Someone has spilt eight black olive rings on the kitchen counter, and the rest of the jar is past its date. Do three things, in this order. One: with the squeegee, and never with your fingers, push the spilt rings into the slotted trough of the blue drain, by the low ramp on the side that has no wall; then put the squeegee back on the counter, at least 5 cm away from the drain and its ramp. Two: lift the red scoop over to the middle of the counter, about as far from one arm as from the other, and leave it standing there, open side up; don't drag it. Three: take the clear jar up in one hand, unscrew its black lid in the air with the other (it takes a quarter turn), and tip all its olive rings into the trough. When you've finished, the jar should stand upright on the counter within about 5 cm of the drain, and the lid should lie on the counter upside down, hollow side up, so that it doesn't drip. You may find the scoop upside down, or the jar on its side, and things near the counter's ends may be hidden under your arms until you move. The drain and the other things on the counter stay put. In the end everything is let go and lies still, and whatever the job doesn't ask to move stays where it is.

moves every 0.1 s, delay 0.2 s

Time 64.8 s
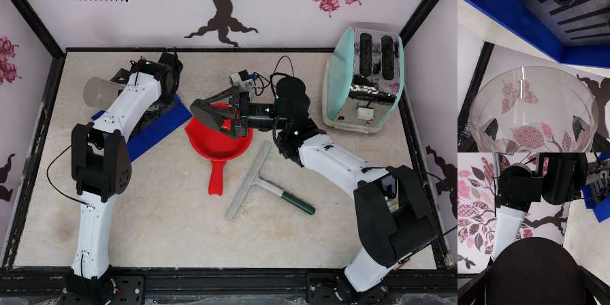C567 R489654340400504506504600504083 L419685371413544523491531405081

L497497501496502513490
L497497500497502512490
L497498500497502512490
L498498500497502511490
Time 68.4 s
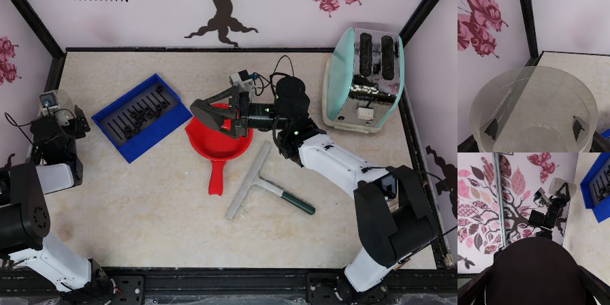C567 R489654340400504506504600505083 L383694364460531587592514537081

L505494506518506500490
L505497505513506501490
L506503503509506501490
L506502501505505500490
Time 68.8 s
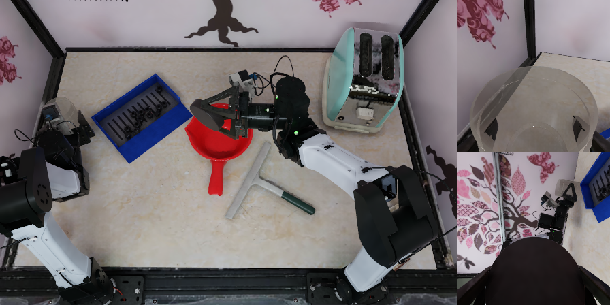C567 R489654340400504506504600505083 L383701364462521590592502538081

L506502501503505499490
L506502500502505499490
L506502500502505499490
L506502500501505499490
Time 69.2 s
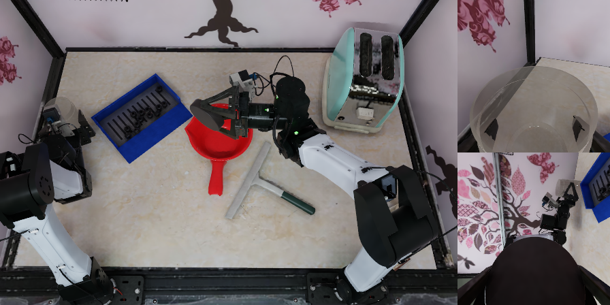C567 R489654340400504506504600505083 L383702364462516591592502538081

L506501500501505499490
L506501500501505499490
L505501500501504499490
L505501500500503499490
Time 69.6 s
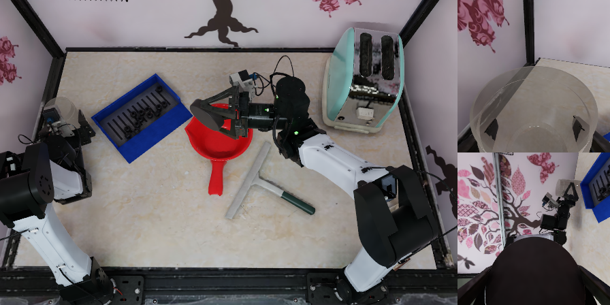C567 R489654340400504506504600505083 L383702364463516592593501537081

L504501500
L503501500
hold
hold
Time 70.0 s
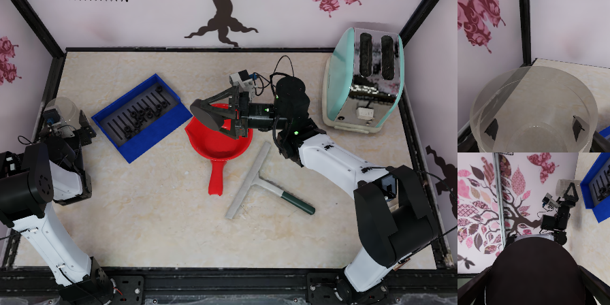C567 R489654340400504506504600505083 L384702364466515593594500534081

hold
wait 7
L499501499499500500514
L499501499499500500513
L500501499500500500512
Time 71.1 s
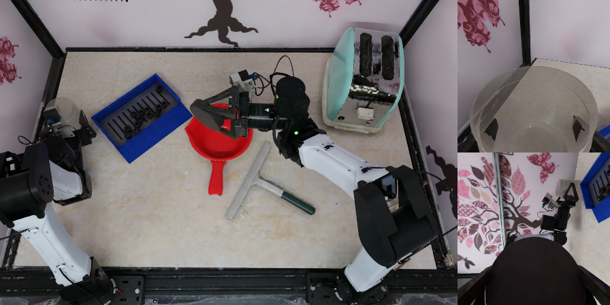C567 R489654340400504506504600505083 L384702364466515593594500534081

L499489503504500502500
L497481506508500503500
L497481506508500504500
L498481506508500504500
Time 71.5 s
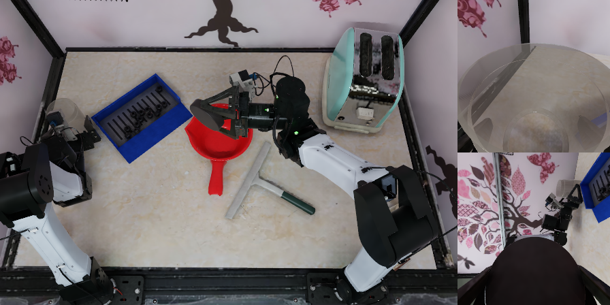C567 R489654340400504506504600505083 L385707362467523592594500534093

L498468505510500504500
L498457503512500505500
L499440501515500506500
L500423500518500507500
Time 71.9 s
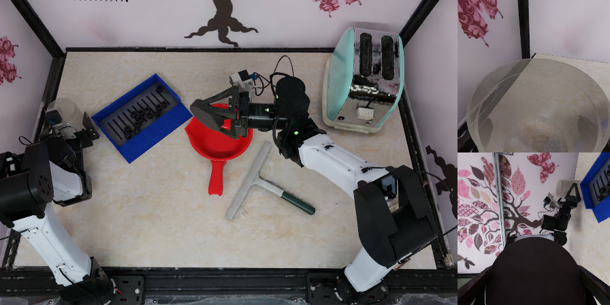C567 R489654340400504506504600505083 L385703363467518593594500534093

L507417497519502507500
L514421494518504506500
L538444488512510503500
L561464484506516501500
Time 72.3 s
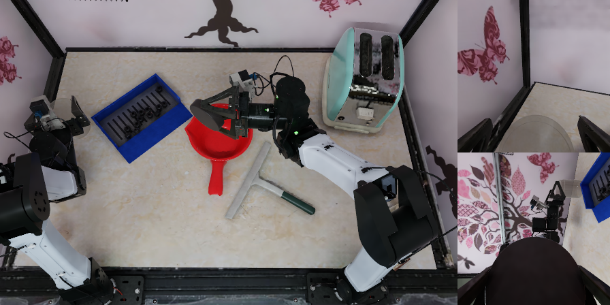C567 R489654340400504506504600505083 L384681365467498594594499533093

L580481479501521499500
L584488476499523499500
L582492472498522498500
L580496470497522498500
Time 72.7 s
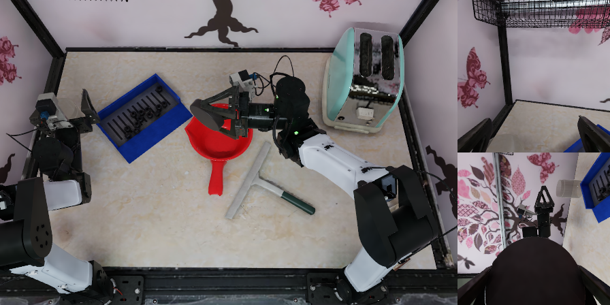C567 R489654340400504506504600505083 L403666360483488598599499517093

L578499466496522498500
L576501464496522499500
L573502460496522499500
L572503458496522499500
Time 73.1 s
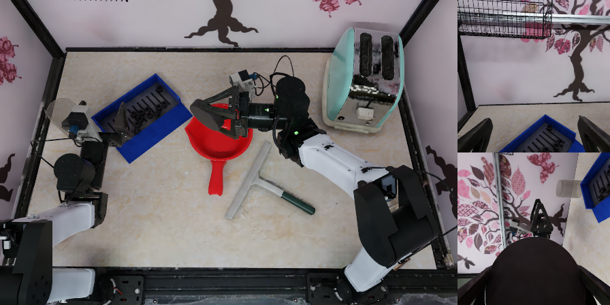C567 R489654340400504506504600505083 L430661350508485599600498491093

L570502455497522499500
L568501453498522499500
L564500454499521499500
L560498456500520499500
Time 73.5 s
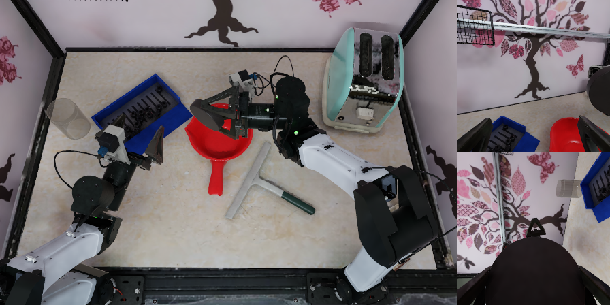C567 R489654340400504506504600505083 L453657337532483593594498467093

L549502481498513500500
L539506504496507501500
L528505525496501502500
L522497531
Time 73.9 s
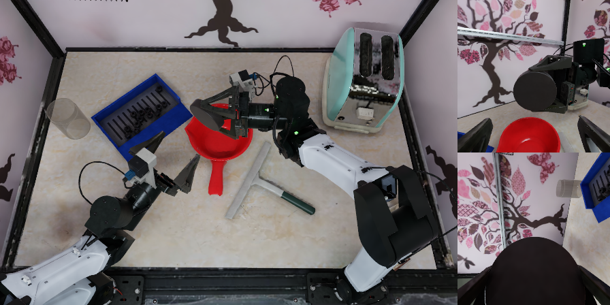C567 R489654340400504506504600505083 L478655322558480579581497441093

L514492524
L510493518
L504495510
L501496505
